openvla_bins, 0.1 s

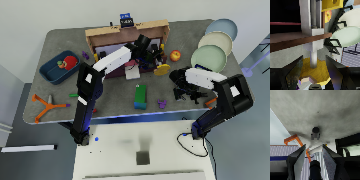R 364 17 849, 69 27 67, -9 -88 46, 33. L 134 -152 856, 69 16 70, 69 -45 -57, 48. Camera 819, -1 -47 -88

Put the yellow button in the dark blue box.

128 128 128 128 128 128 99 129 129 130 128 128 128 123
